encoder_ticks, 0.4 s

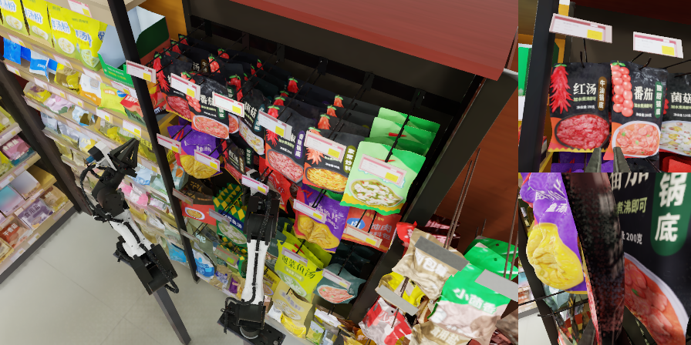R joints 23 131 56 78 -44 5, 424 72 1138, 40 92 4, 92 -40 -6, 11. L joints 70 27 23 71 57 -68, 165 275 1466, 86 -8 51, -14 -99 8, 10. Camera -302 -446 2273, 54 33 -77, 52 -85 0
2304,3536,2680,2936,1549,2108,11,2845,2355,2314,2852,2693,1273,10

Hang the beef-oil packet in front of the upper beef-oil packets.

2314,3524,2680,2973,1538,2116,0,2845,2355,2314,2852,2693,1273,10
